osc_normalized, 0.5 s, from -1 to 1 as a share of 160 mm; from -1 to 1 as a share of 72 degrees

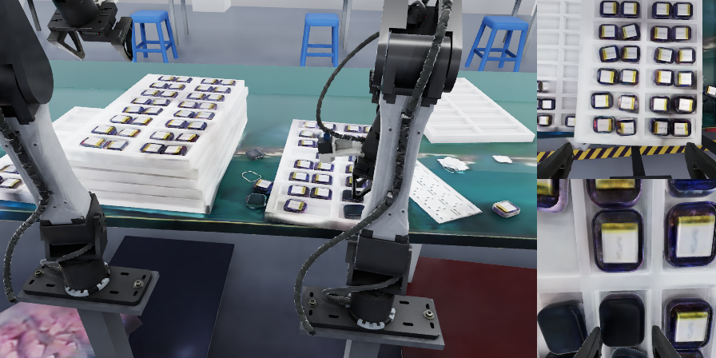R 297 -224 28, 0 26 -97, 100 -7 -2, 43. L 279 270 300, 47 -1 -88, -2 -100 0, 93. Camera -425 -130 523, 82 11 -56, 13 -99 0

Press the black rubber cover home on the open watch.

[0.004, 0.002, 0.260, 0.000, 0.000, 0.000, 0.06, 0.000, 0.000, 0.000, 0.000, 0.000, 0.000, -1.00]
